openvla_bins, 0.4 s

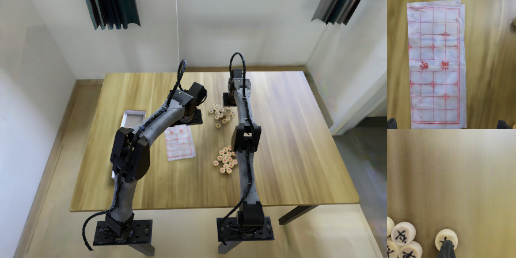R 193 -130 1179, -3 22 97, 100 -1 3, 0. L -38 -33 960, -7 20 98, 99 -10 9, 92. Camera 932, 2 -56 -83

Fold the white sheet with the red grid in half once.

127 132 134 126 129 127 0 128 128 128 128 128 128 255
